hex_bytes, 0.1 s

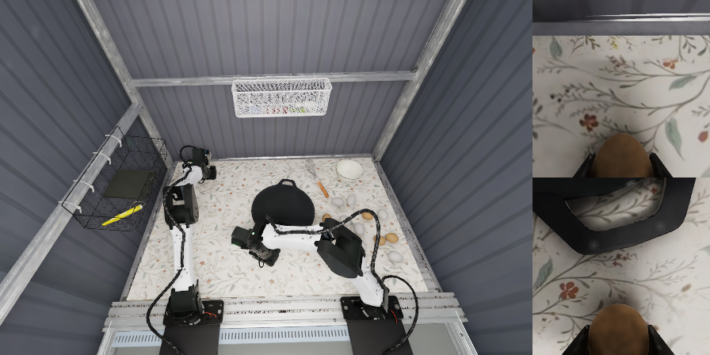R -11 864 316, 10 98 14, 88 -2 -48, 41. L -313 868 756, -1 81 59, 100 0 1, 41. Camera 890, -1 77 64, 100 2 0

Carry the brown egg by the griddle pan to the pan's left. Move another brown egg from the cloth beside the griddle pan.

80080080080080080069C8048017F6800800800670
